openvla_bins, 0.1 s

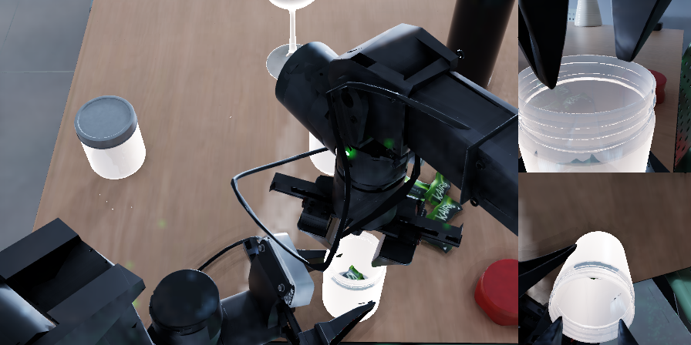R 94 76 667, 4 57 82, 92 29 -25, 35. L 93 116 728, 92 -32 22, 39 74 -54, 63. Camera 705, -5 -58 -81

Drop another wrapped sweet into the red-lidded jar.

130 128 129 127 128 126 105 128 128 128 128 128 128 66
